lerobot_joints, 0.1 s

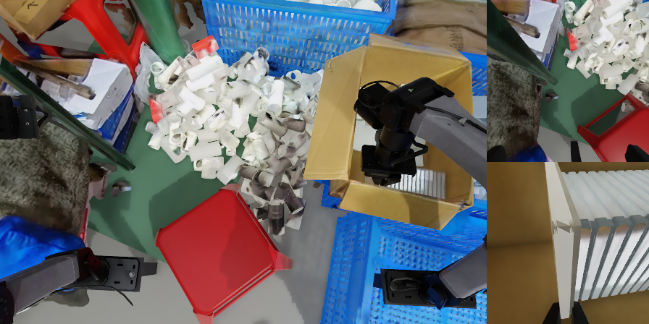R joints 29 108 88 -90 -3 37, 228 -262 110, -34 -12 -93, -13 -98 17, 10. L joints 13 76 99 -83 7 11, 277 447 311, 50 0 -87, 2 -100 1, 92. Camera 46 27 794, 31 3 -95, 4 -100 -2
{"right_j1.pos": 28.5, "right_j2.pos": 107.8, "right_j3.pos": 88.0, "right_j4.pos": -90.4, "right_j5.pos": -2.6, "right_j6.pos": 37.2, "right_grip.pos": 10, "left_j1.pos": 13.4, "left_j2.pos": 75.9, "left_j3.pos": 99.2, "left_j4.pos": -83.3, "left_j5.pos": 7.4, "left_j6.pos": 10.5, "left_grip.pos": 100}

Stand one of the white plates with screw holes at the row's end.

{"right_j1.pos": 28.1, "right_j2.pos": 107.8, "right_j3.pos": 87.0, "right_j4.pos": -89.9, "right_j5.pos": -4.1, "right_j6.pos": 37.4, "right_grip.pos": 0, "left_j1.pos": 13.4, "left_j2.pos": 75.9, "left_j3.pos": 99.2, "left_j4.pos": -83.3, "left_j5.pos": 7.4, "left_j6.pos": 10.5, "left_grip.pos": 100}
